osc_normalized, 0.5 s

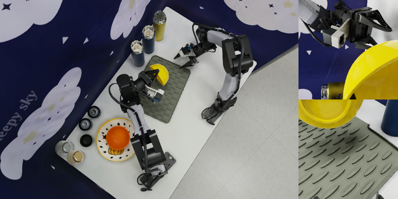R 313 -233 60, 28 85 -44, 94 -33 -4, 54. L 337 -90 169, -8 -98 -17, -5 18 -98, 5. Camera 148 144 1180, 12 -11 -99, -70 -71 0

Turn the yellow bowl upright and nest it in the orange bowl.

[0.003, 0.000, -0.001, 0.000, 0.000, 0.000, -0.20, 0.002, -0.001, 0.009, -0.004, -0.011, 0.000, 1.00]
